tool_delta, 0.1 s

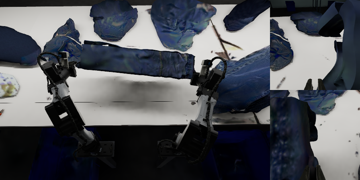R 336 717 547, -4 44 90, 98 18 -4, 10. L -364 709 623, 24 26 93, 97 -4 -23, 10. Camera 952, -1 85 52, 100 1 0

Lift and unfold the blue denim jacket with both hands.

R552489479505523493495 L557502480499523508495
